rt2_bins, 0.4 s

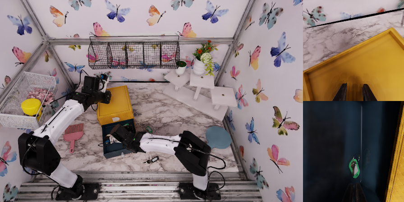R 284 84 122, 70 29 -65, 64 14 76, 2. L 449 186 237, 70 -18 -69, -25 -97 -1, 21. Camera -117 -62 893, 62 0 -78, 0 -100 0

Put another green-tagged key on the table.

0 142 130 127 127 128 128 250 128 128 128 128 128 128 196
